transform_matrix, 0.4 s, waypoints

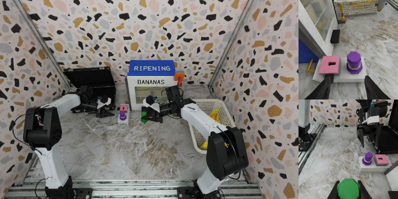R 321 -44 209, -2 92 -39, 100 1 -3, 29. L 414 146 120, 5 -90 -44, -100 -2 -8, 56. Camera -60 -57 795, 64 -2 -77, -1 -100 1
right matrix: 0.029 0.999 -0.020 0.321 0.393 0.007 0.919 -0.044 0.919 -0.034 -0.393 0.209; gripper: 0.029
left matrix: -0.068 -0.996 0.051 0.414 -0.444 -0.016 -0.896 0.146 0.893 -0.084 -0.441 0.120; gripper: 0.056

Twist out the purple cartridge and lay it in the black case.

right matrix: 0.062 0.997 -0.045 0.317 0.384 0.018 0.923 -0.045 0.921 -0.075 -0.382 0.204; gripper: 0.000
left matrix: 0.007 -1.000 0.009 0.403 -0.426 -0.011 -0.905 0.142 0.905 0.003 -0.426 0.115; gripper: 0.055
